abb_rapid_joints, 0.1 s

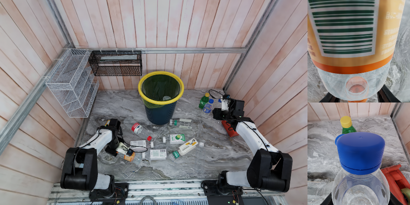R joints -9 79 54 -18 -5 -3, 387 -355 167, 74 -3 -68, -7 -100 -2, 58. L joints -5 82 43 -52 -1 110, 206 287 31, -1 2 -100, -91 41 2, 50. Camera -121 69 891, 63 -2 -77, -3 -100 0
T_ROB_R: MoveAbsJ [-9.2,78.8,53.7,-18.0,-4.7,-3.1], vmax, fine, tool0;
T_ROB_R: g_MoveTo 57.5;
T_ROB_L: MoveAbsJ [-4.8,82.2,42.7,-51.8,-0.8,109.9], vmax, fine, tool0;
T_ROB_L: g_MoveTo 49.9;

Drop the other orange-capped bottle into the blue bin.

T_ROB_R: MoveAbsJ [-8.1,76.6,39.2,16.0,-5.3,-1.0], vmax, fine, tool0;
T_ROB_R: g_MoveTo 50.2;
T_ROB_L: MoveAbsJ [-4.8,82.2,42.3,-50.6,-0.8,109.7], vmax, fine, tool0;
T_ROB_L: g_MoveTo 37.2;
